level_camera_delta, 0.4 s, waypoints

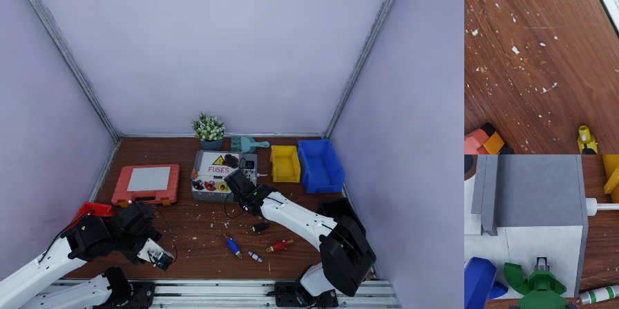R 55 734 441, 6 73 68, 100 1 -10, 30. L -244 707 226, 27 94 22, -51 33 -80, 43. Camera 877, -1 77 64, 100 1 0

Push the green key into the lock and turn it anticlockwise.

R501509509500499500488 L500500500500500500501
